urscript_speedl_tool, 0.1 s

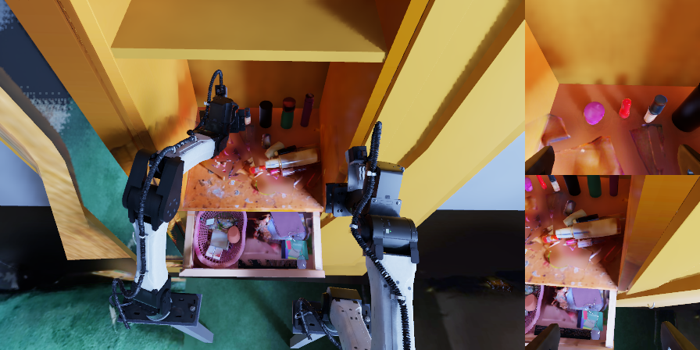R 203 619 361, -6 67 74, 100 0 7, 75. L -115 745 717, -1 46 89, 100 -1 2, 93. Camera 895, 1 84 54, 100 -2 0

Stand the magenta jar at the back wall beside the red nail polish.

speedl(in_tool([0.000, 0.000, 0.000, 0.00, 0.00, 0.00]), a=5) # right
rq_move(51) # right
speedl(in_tool([0.092, 0.092, -0.137, -0.45, -0.09, 0.25]), a=5) # left
rq_move(0) # left
